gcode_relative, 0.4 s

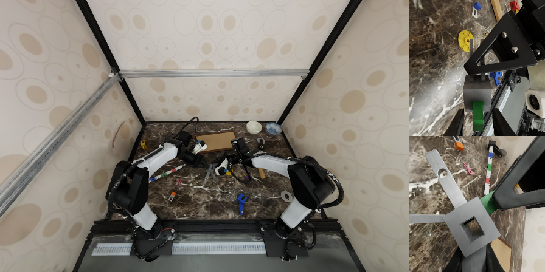R 302 5 110, 4 84 -54, 58 43 69, 21. L 274 60 142, -13 -74 -65, -43 -55 72, 34. Camera -55 64 799, 63 -1 -77, -1 -100 0

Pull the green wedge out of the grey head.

T1 G91 G1 X0.0 Y0.0 Z0.0 A0.0 B0.0 C0.0 S0.0
T2 G91 G1 X-0.5 Y-0.3 Z-0.4 A0.0 B0.0 C0.0 S29.1
